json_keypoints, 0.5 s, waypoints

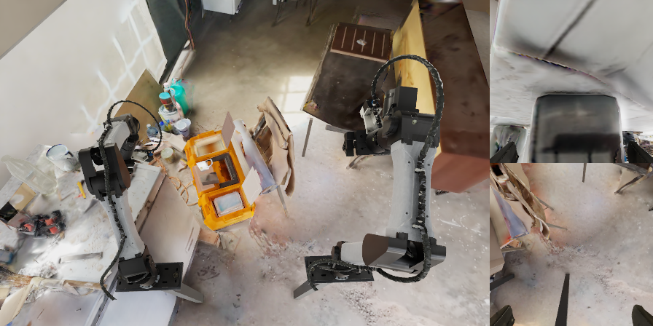R 275 -357 310, 44 -1 -90, -1 -100 1, 93. L 405 486 50, -19 54 -82, -94 -35 -2, 87. Camera -141 -21 926, 53 0 -85, -4 -100 -3
{"right": {"points": [222.2, -355.5, 417.7, 275.9, -300.1, 309.7, 274.7, -413.3, 310.4]}, "left": {"points": [427.0, 421.0, 148.5, 354.7, 467.5, 49.2, 454.4, 505.2, 51.6]}}

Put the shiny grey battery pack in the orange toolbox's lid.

{"right": {"points": [222.2, -355.5, 417.8, 275.8, -300.0, 309.8, 274.7, -413.2, 310.5]}, "left": {"points": [426.1, 421.4, 137.0, 352.6, 467.0, 38.0, 453.0, 505.5, 39.6]}}
